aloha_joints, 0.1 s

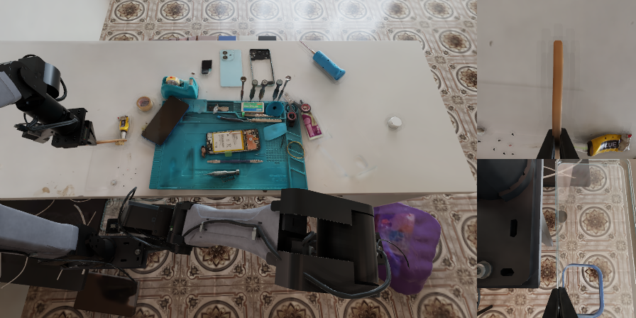R joints 82 121 77 -12 -5 -9, 58 193 5, -1 55 -83, 100 2 0, 2. L joints 13 101 68 -58 1 -83, 293 383 47, -3 0 -100, 99 11 -3, 6. Camera 34 -26 607, 34 -2 -94, -1 -100 1
[0.233, 1.756, 1.189, -1.021, 0.010, -1.450, 0.07, 1.424, 2.112, 1.336, -0.204, -0.083, -0.150, 0.02]

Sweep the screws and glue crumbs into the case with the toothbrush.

[0.146, 1.749, 1.185, -1.004, -0.003, -1.506, 0.00, 1.434, 2.142, 1.333, -0.151, -0.075, -0.134, 0.00]
